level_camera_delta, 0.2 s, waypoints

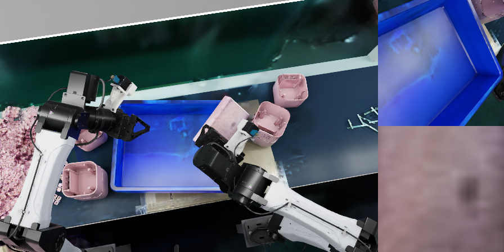R 77 834 244, -11 62 77, 70 60 -38, 86. L -140 789 266, 65 75 15, 71 -52 -48, 77. Camera 1051, 0 95 31, 100 0 0

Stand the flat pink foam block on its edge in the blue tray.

R463484502513501509460 L526499506499509492499
